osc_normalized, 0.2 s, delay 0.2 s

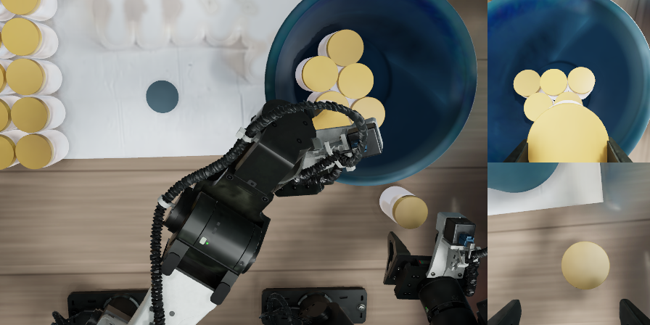R 179 -311 149, 46 1 -89, -7 -100 -5, 74. L 362 -138 250, 23 -64 -73, -95 -32 -2, 54. Camera 431 -17 855, -18 -3 -98, 0 -100 3

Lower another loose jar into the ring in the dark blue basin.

[-0.014, -0.007, -0.039, 0.005, -0.014, -0.021, -0.57, -0.009, -0.041, -0.079, 0.029, 0.000, -0.011, 0.10]
